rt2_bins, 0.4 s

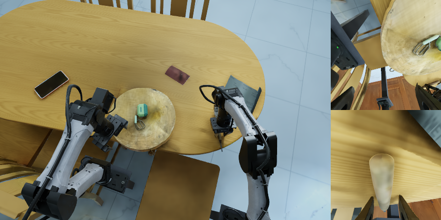R 336 -115 14, -30 -16 -94, 41 -91 2, 34. L 144 277 162, 3 -23 -97, 96 -25 9, 87. Camera -4 32 967, 36 12 -92, 32 -95 0

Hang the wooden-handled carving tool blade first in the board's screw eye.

0 128 128 128 128 127 128 242 128 128 128 128 128 128 12
